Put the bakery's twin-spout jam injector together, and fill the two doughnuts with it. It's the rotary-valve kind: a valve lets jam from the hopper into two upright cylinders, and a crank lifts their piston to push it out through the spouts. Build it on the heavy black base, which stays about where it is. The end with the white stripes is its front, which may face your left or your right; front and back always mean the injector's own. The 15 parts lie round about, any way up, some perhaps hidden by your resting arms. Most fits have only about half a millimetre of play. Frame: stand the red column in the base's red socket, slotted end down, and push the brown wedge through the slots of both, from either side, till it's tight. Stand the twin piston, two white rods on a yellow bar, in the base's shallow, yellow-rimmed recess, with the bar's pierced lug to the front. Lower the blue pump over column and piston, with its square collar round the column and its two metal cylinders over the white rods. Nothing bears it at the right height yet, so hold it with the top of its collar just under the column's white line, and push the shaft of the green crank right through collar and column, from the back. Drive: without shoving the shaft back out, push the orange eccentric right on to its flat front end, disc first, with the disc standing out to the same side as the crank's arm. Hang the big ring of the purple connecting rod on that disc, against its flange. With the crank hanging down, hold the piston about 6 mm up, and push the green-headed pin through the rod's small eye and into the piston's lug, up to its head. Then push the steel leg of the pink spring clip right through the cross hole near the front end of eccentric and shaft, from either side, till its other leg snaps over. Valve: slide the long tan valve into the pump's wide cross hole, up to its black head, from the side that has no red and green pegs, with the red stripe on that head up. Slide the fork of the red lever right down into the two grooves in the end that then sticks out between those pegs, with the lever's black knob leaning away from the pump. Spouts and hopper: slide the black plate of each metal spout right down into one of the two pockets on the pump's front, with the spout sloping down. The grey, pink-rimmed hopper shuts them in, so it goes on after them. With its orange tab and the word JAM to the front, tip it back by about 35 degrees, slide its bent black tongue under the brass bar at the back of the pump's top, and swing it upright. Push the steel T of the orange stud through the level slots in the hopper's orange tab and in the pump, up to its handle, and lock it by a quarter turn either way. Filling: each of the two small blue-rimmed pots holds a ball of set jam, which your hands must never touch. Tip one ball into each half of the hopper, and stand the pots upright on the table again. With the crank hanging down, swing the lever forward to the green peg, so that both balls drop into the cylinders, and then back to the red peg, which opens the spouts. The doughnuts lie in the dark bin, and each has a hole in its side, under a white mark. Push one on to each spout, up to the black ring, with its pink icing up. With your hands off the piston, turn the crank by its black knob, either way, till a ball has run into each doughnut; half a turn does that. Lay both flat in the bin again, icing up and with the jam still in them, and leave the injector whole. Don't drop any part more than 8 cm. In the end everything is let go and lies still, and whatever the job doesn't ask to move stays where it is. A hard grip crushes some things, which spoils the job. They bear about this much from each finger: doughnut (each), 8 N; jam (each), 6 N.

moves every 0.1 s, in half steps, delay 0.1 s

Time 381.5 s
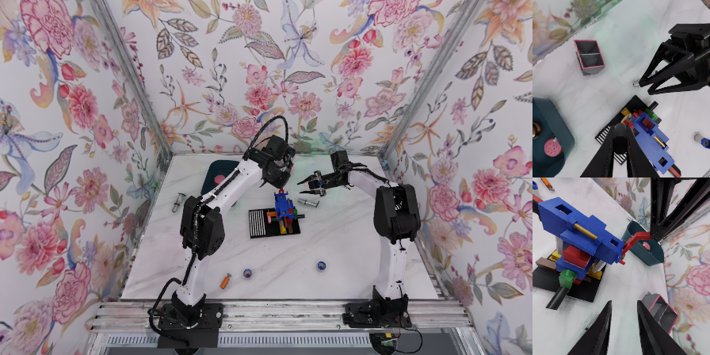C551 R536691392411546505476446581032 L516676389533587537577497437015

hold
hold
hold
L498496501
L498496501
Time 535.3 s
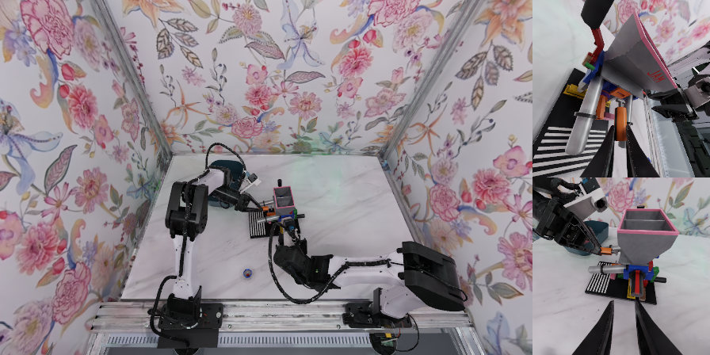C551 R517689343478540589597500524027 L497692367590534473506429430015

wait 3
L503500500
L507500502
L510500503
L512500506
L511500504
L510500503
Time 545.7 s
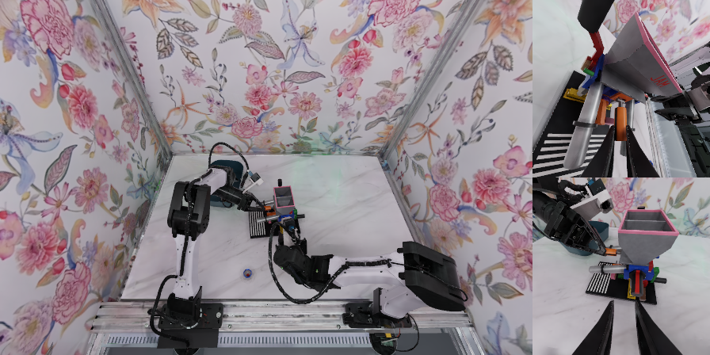C551 R517689343478541589597500524027 L499693367590535472506429429015

L497498502
L498498504
L498498504
L498498504
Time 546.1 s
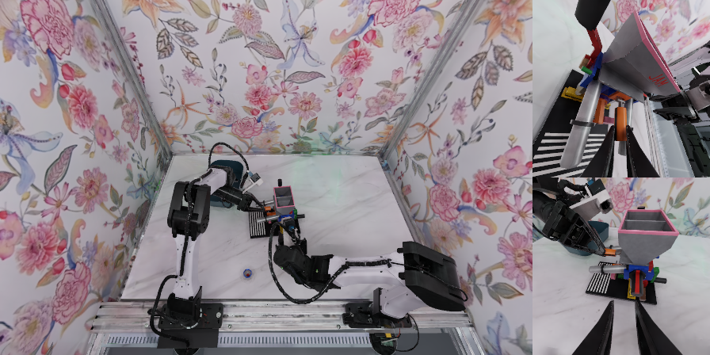C551 R517689343478541589597500524027 L499693367590534472506429430015

L498498504
hold
hold
hold
hold
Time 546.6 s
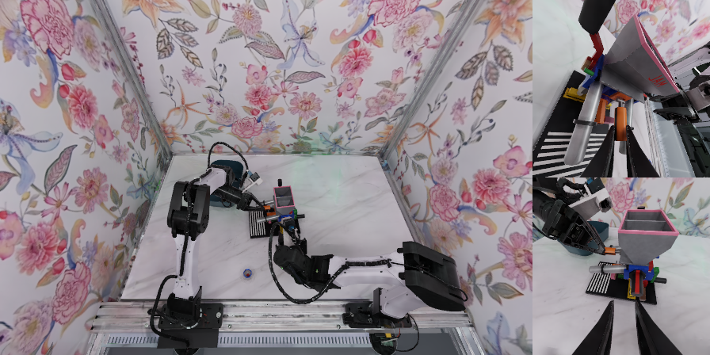C551 R517689343478541589597500524027 L499692368590535473506429430015

L504500499
L509500498
L510500497
L512502499499500498490
L510500500
L509500498
L509500498
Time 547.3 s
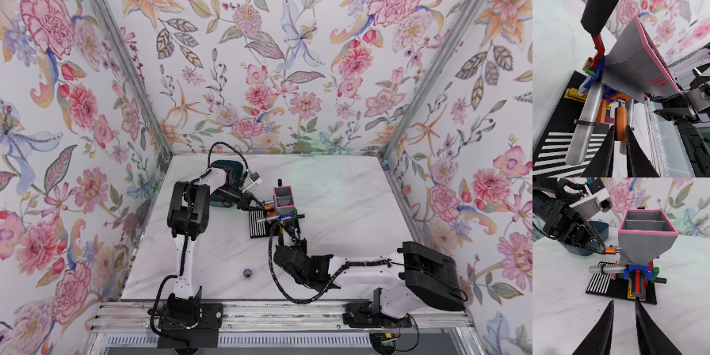C551 R517689343478541589597500524027 L499692368590534473506429430015

L509502498
L509502498
L508502497
L505502496
L505502496
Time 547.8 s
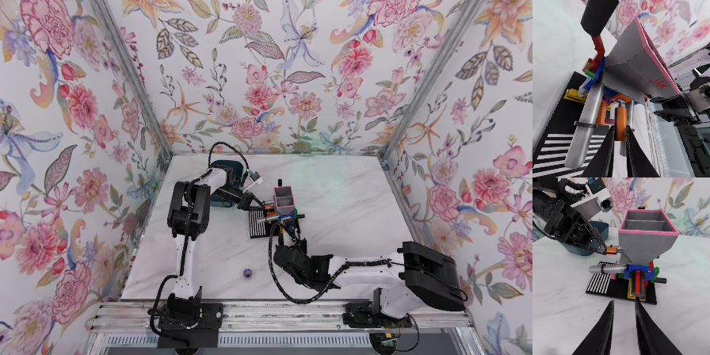C551 R517689343478541589597500524027 L500692368590534473506429430015

L505502496
L503500498
L503498498
L503498498
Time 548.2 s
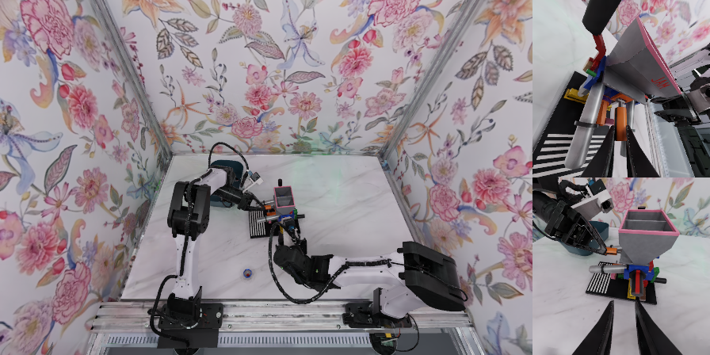C551 R517689343478541589597500524027 L500692368590534473506429430015

L503498498
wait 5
L496498498
L492496499
L492496499
L492496499
L492498499
L491498502
L488498501
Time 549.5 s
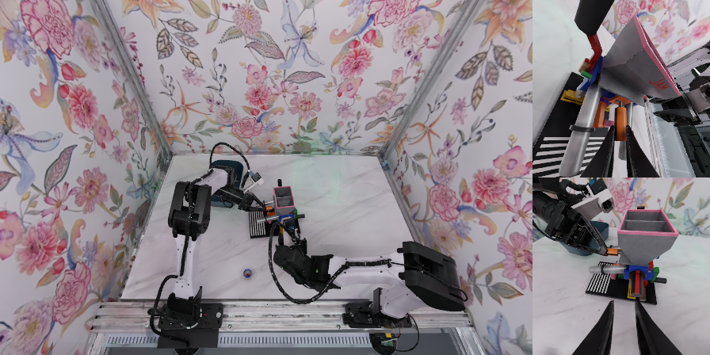C551 R517689343478541589597500524027 L501692367590534472505429430015

L487498503
L488498504
L491498502
L492498503
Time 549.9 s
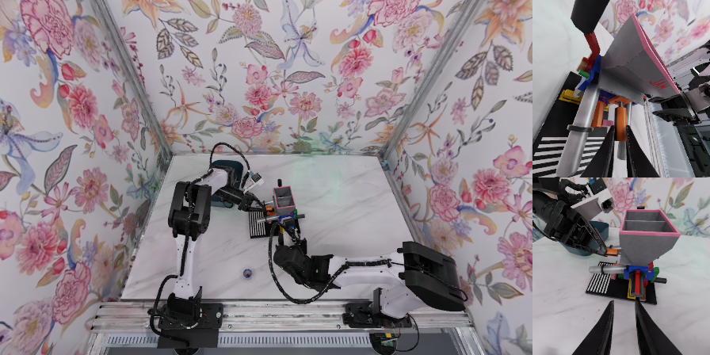C551 R517689343478541589597500524027 L500692367590533472504429430015

L494500505
L496500505
hold
hold
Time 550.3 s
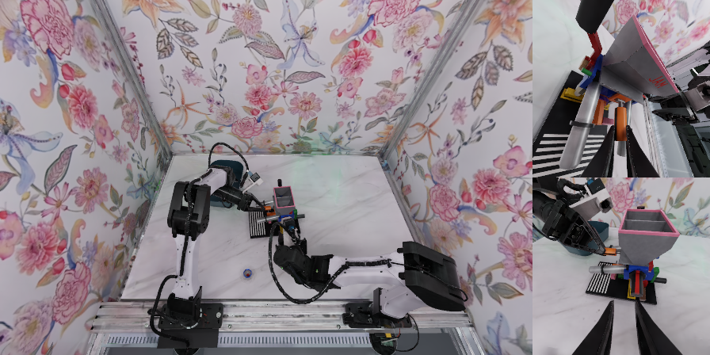C551 R517689343478541589597500524027 L499692367590533472505428430015

hold
hold
hold
hold
hold
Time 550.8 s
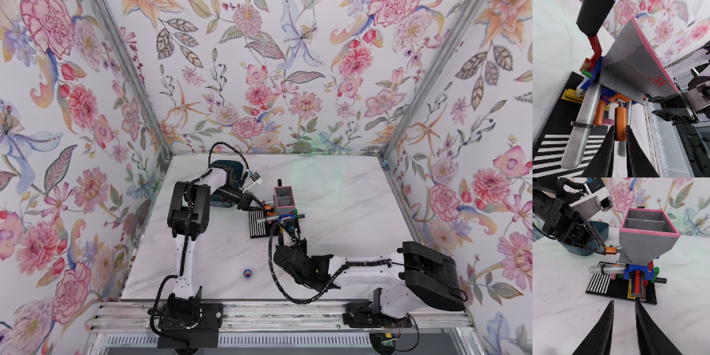C551 R517689343478541589597500524027 L499692367590534472505429430015

L504500499501502504490
L507498500499502506490
L510498500499504508490
L512498499497502512490
L512502496496502511490
L510504493494502509490
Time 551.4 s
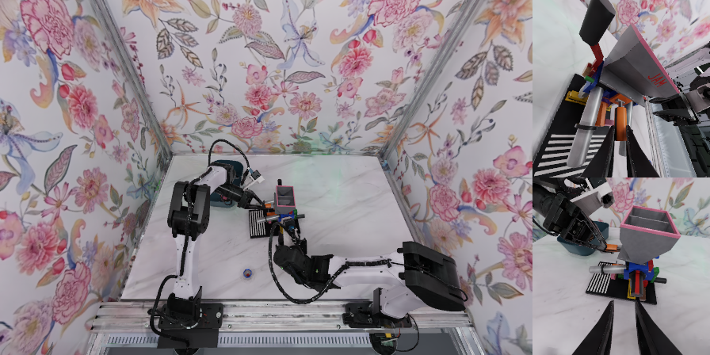C551 R517689343478541589597500524027 L500691368589537472507430429015

L506502495
L503500498
L505500496
L505500496
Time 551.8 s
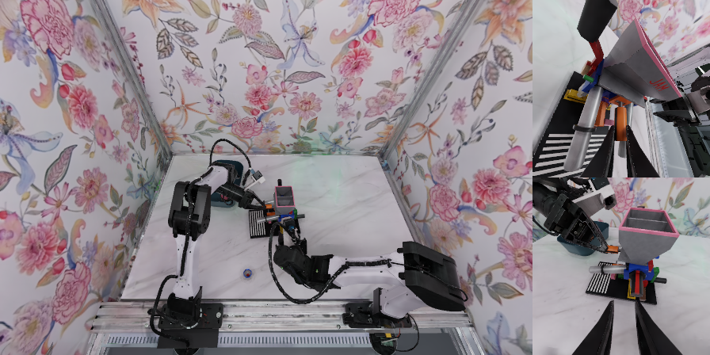C551 R517689343478541589597500524027 L500691368588538472508429430015

L505500496
L503500498
L503498498
L503498498
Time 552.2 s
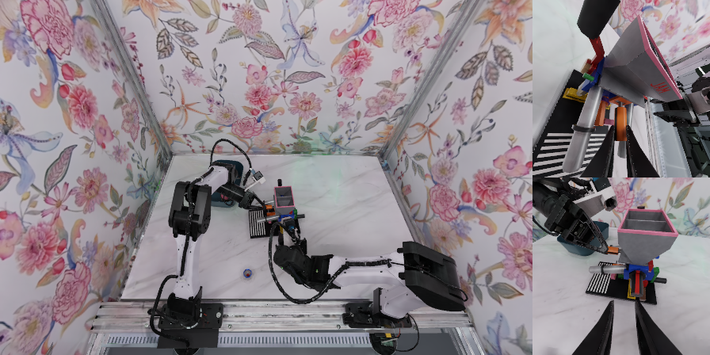C551 R517689343478541589597500524027 L501692368587539471509429431015

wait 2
L498500501502500496490
L494504502502500493490
L494506502504500489490
L494508499505500486490
L494508499503498488490
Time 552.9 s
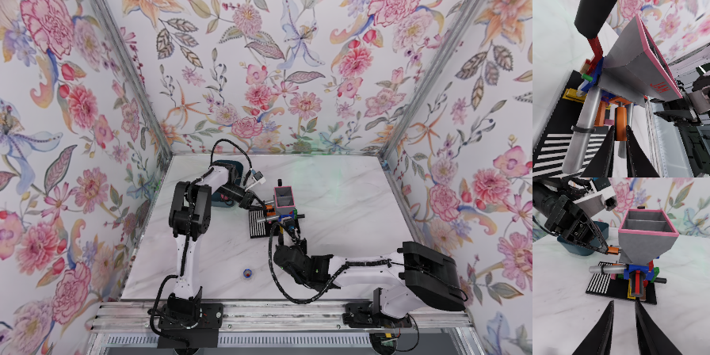C551 R517689343478541589597500524027 L501692368587539471507430429015

L497508500499498488490
L497506502500498490490
L497504502498498491490
L497504502498498491490
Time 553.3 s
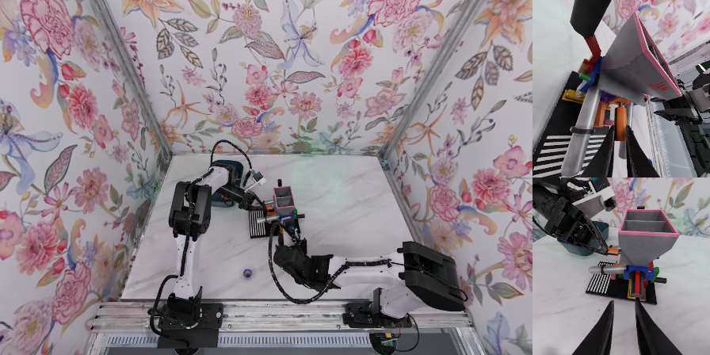C551 R517689343478541589597500524027 L501692368588538471506431428015

L497504502497498492490
L498506501495498494490
L498506501494498495490
L499510498494498499490
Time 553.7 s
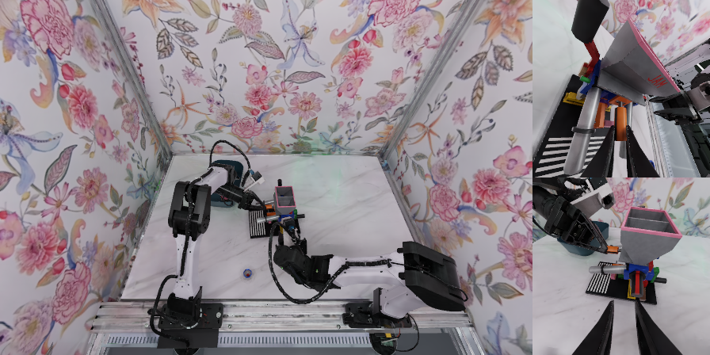C551 R517689343478541589597500524027 L500691368590534472503431427015

L499510496
L499508496
L500506500
L500504503
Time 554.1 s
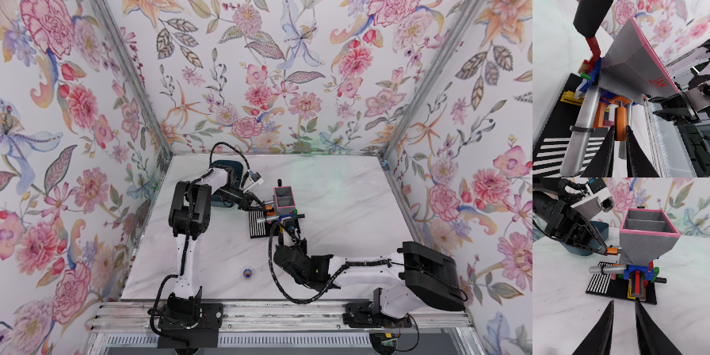C551 R517689343478541589597500524027 L500692367590533472503430429015

hold
hold
hold
hold
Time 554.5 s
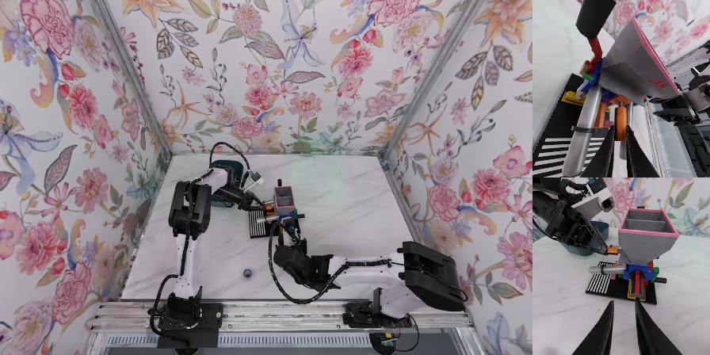C551 R517689343478541589597500524027 L500692368590533472504430429015

hold
hold
hold
hold
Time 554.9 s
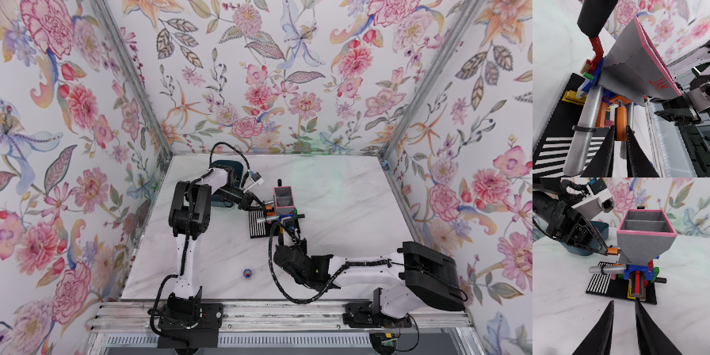C551 R517689343478541589597500524027 L500692368590534472504430429015

hold
L502500496
L504502495
L504500495
L502500496
hold
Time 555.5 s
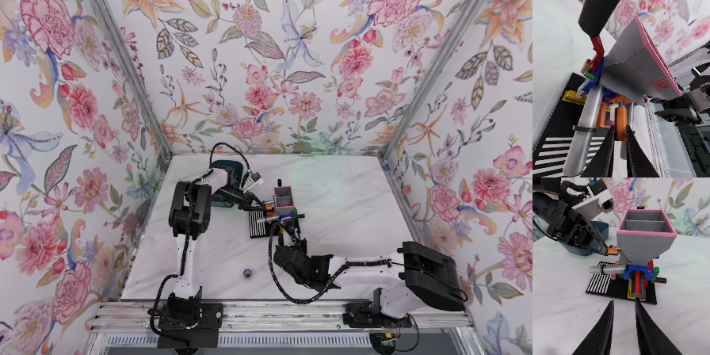C551 R517689343478541589597500524027 L500693368590533472504429430015

hold
hold
hold
hold
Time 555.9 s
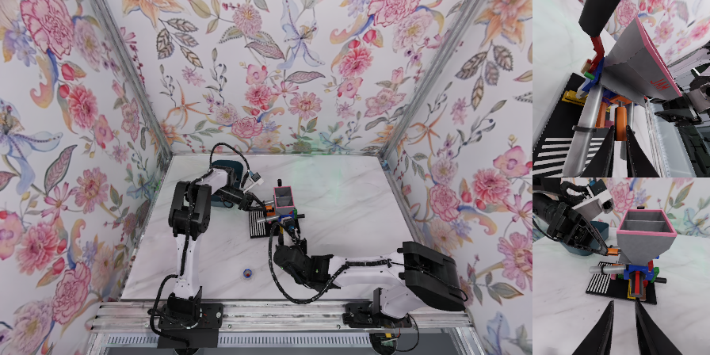C551 R517689343478541589597500524027 L500693368590533473504429429015

hold
hold
hold
hold
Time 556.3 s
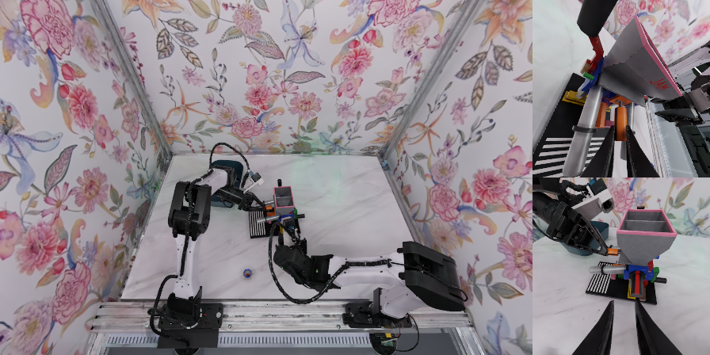C551 R517689343478541589597500524027 L500693368590534473505430429015

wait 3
L504500499
L507500500
L507502500
L506502501
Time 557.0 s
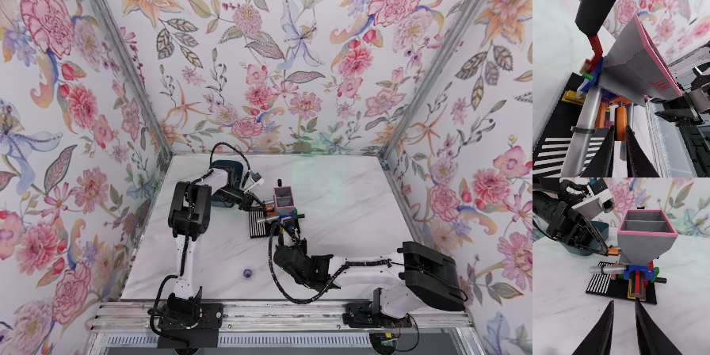C551 R517689343478541589597500524027 L501693368590534472505430429015

L506502501
L506502501
L506502501
L504502502
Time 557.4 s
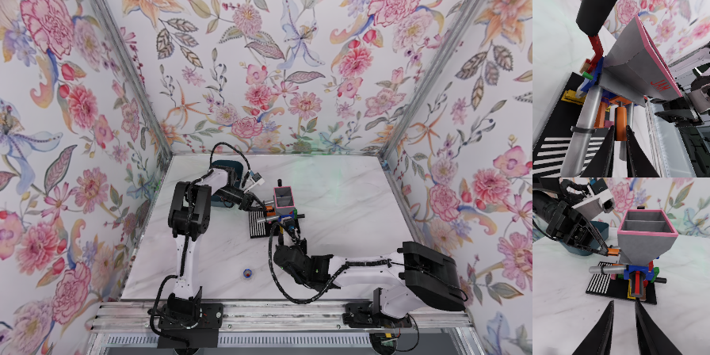C551 R517689343478541589597500524027 L501692368590534473505430429015

L503502500
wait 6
L503502500
L504502499502502499490
L504502499
L504502499
L504502499
L504502499
L504502499
L504502499
L504502499
L504502499
L504502499
L504502499
L504502499
L504502499
L504502499
L497502500
L493502500
L493502500
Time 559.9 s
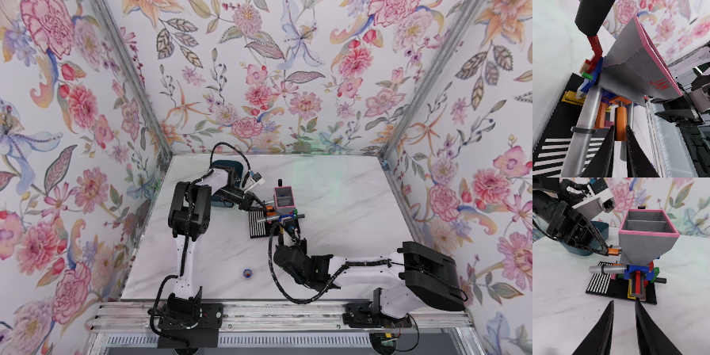C551 R517689343478541589597500524027 L501692367590534472504431428015

L491502502
L490502503
L490502503494498502490
L490500503494498502490
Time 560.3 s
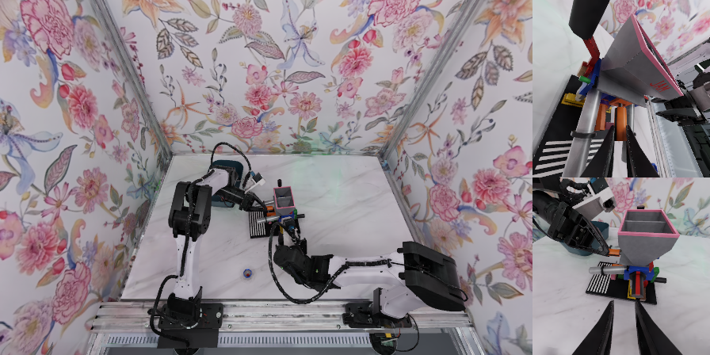C551 R517689343478541589597500524027 L501693367590535472503433426015

L491500502494498502490
L491500502494498502490
L491502502494498502490
L493502500
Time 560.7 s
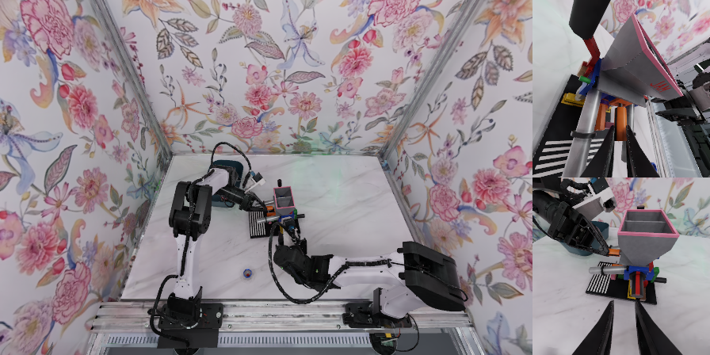C551 R517689343478541589597500524027 L501693367589535471503432427015

L494502499
L494502499
hold
hold
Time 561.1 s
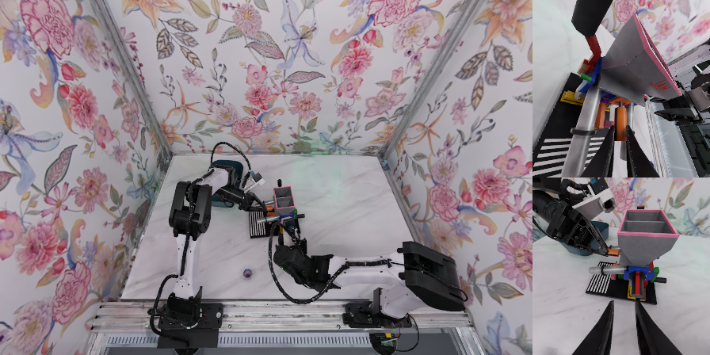C551 R517689343478541589597500524027 L501693367589535471504430429015

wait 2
L506500501
L510500500503498498490
L508500501
L507500502
L507498502
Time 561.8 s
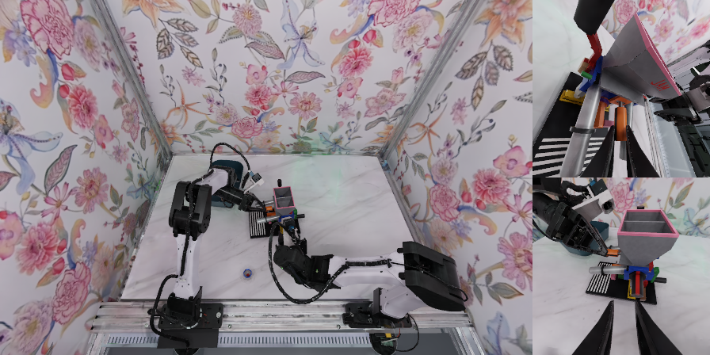C551 R517689343478541589597500524027 L501693367590533472504429430015

L504498502507500502490
L504498502507500502490
L504498502507500502490
L504498502507502502490
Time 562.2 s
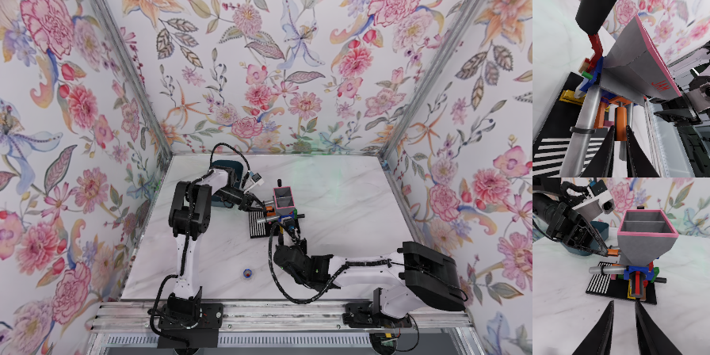C551 R517689343478541589597500524027 L501693367590533472504429430015

L504498502507502502490
L504498502506502501490
L504498502
hold
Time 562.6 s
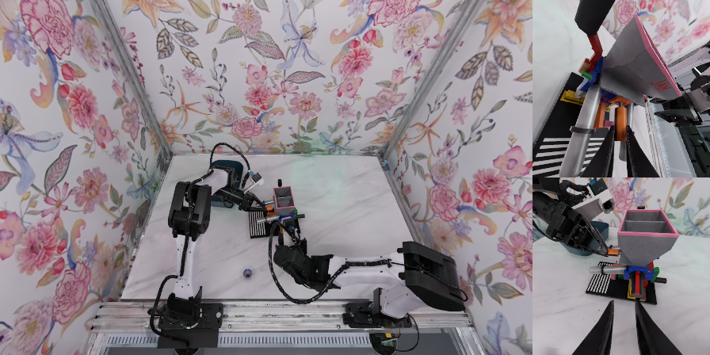C551 R517689343478541589597500524027 L501693367590534472505430429015

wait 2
L498500501
L492502503
L492502503
L492502503
L494502502
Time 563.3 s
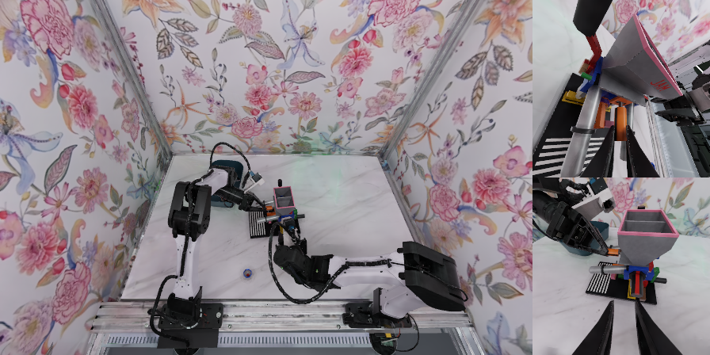C551 R517689343478541589597500524027 L501693368590535472504431427015

L494502502
L494502502
L494502502
L494502502
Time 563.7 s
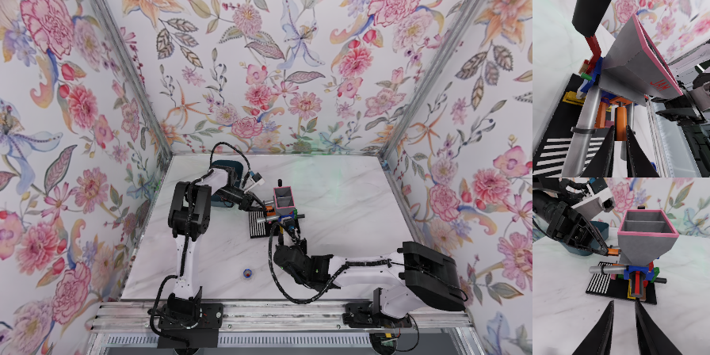C551 R517689343478541589597500524027 L501693368589535472504432427015

L494502502
L496502501494498499490
L497500500494498499490
hold
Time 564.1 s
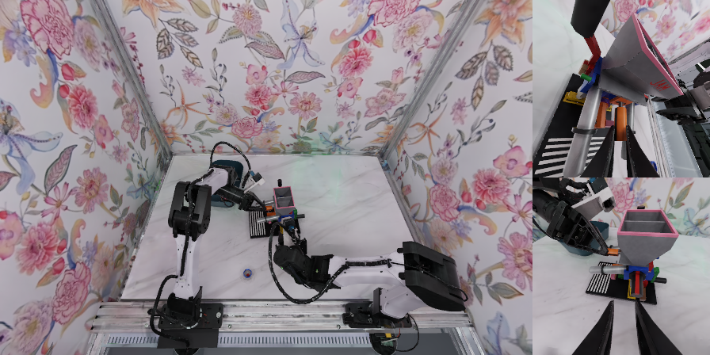C551 R517689343478541589597500524027 L501693368589536472504432426015

hold
hold
hold
hold
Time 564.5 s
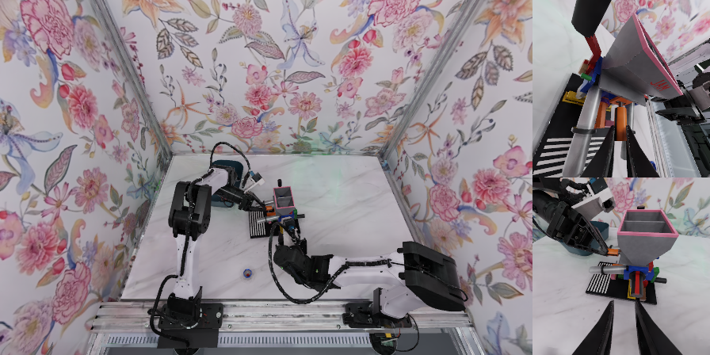C551 R517689343478541589597500524027 L501693368589535472504431427015

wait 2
L504500499
L509500498
L509500498
L507500500
L506500501
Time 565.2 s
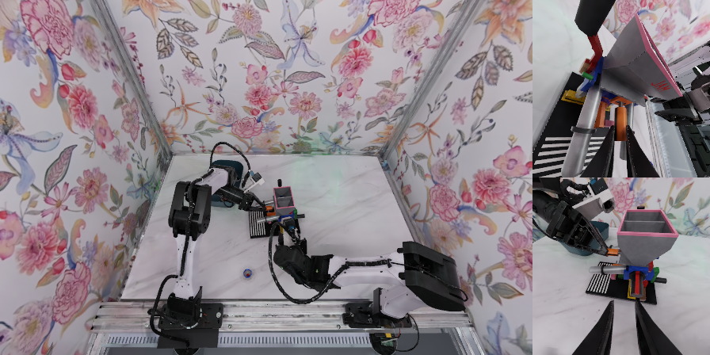C551 R517689343478541589597500524027 L501693367589535472505430429015

L506500501
L506500501
L506500501
L506500501
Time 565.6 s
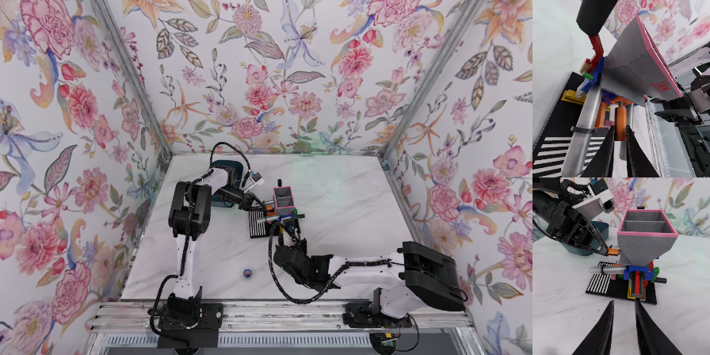C551 R517689343478541589597500524027 L501693368590534472505429429015

L503500500504502499490
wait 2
L497500500
L493500500
L493500500
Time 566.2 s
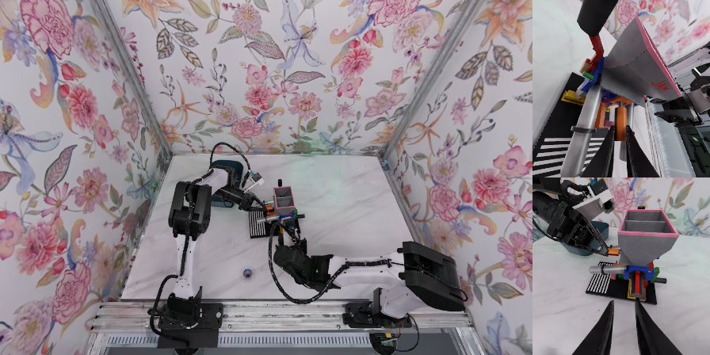C551 R517689343478541589597500524027 L501693368590534472505430429015

L493500500
L493500500
L493500500
L493500500
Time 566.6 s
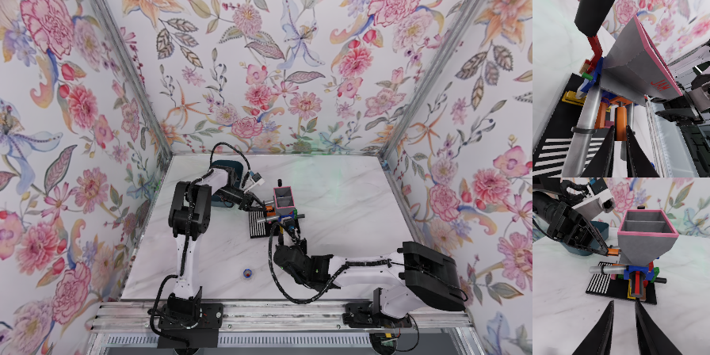C551 R517689343478541589597500524027 L501693368590534472504431428015

L493500500
L493500500
L497498500
L497500500
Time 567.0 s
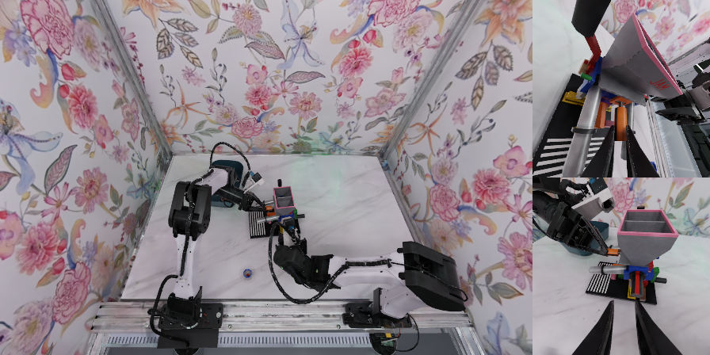C551 R517689343478541589597500524027 L500693368589535472504432427015

hold
hold
hold
L506500501
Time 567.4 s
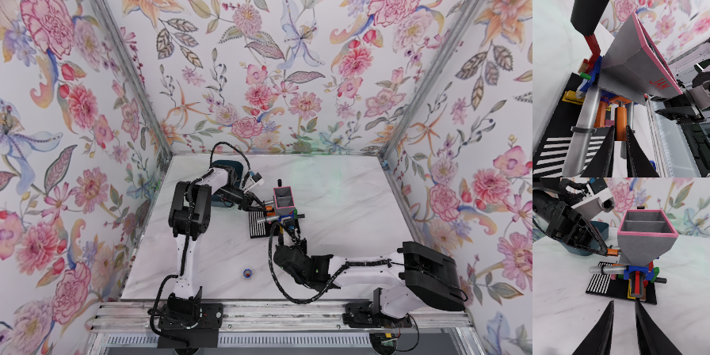C551 R517689343478541589597500524027 L500693367589535471504431427015

L510500500
L510500500
L508500501
L507500502
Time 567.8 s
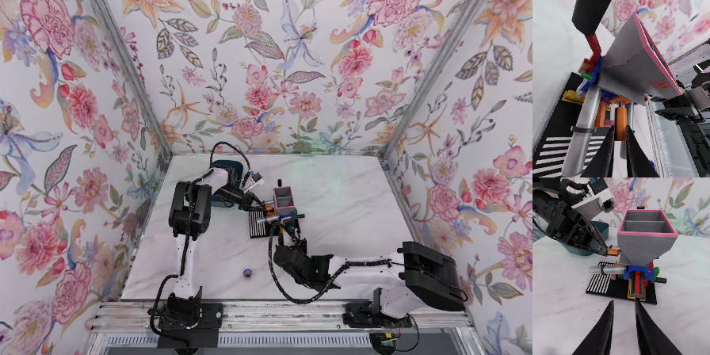C551 R517689343478541589597500524027 L500693367589535471504431428015

L507500502
L507500502
L507500502
L506500501
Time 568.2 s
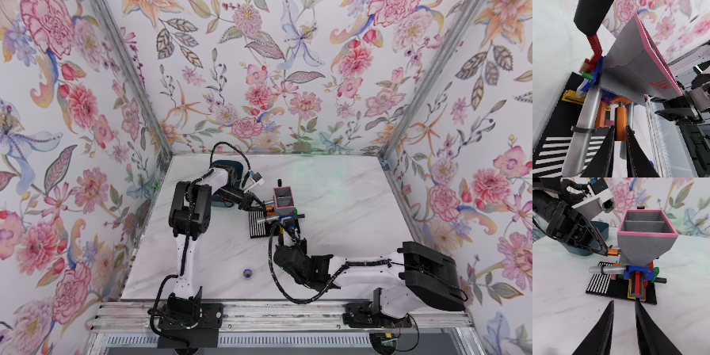C551 R517689343478541589597500524027 L501693368589535472505430428015

L504500499
L504500499
hold
hold
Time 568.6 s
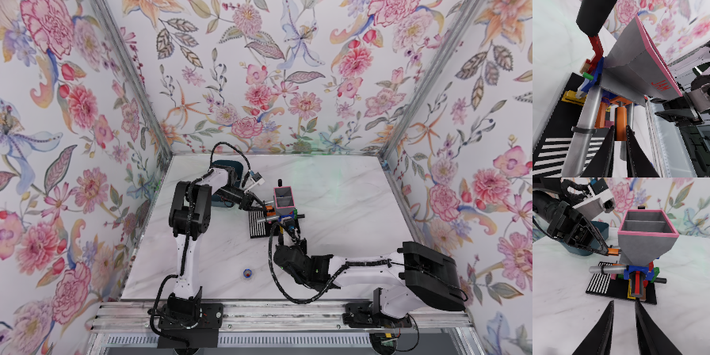C551 R517689343478541589597500524027 L501693368590534472505430429015

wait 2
L497500500
L493500500
L493500500
L493500500
L493500500
L493500500
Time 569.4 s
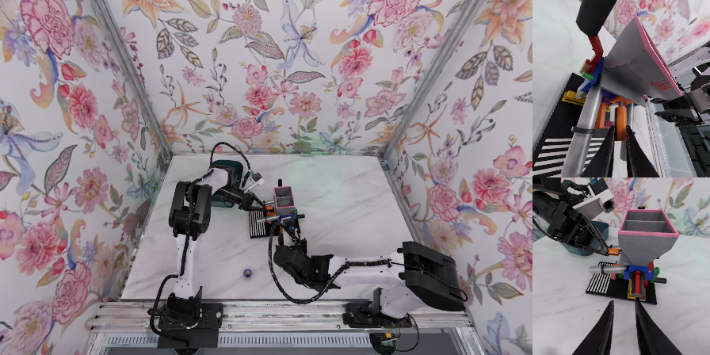C551 R517689343478541589597500524027 L501693368590534472504430429015

L493500500
L493500500
L493500500
L496500501
hold
